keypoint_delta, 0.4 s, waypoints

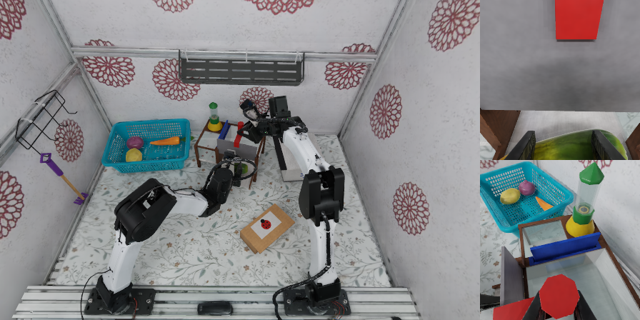R 19 645 684, -74 52 43, 50 0 87, 24. L -13 761 611, 25 20 95, 97 0 -26, 50. Camera 881, 1 77 64, 100 -2 0

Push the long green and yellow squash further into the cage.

R500503499507500510487500479 L480470448502538487494536490
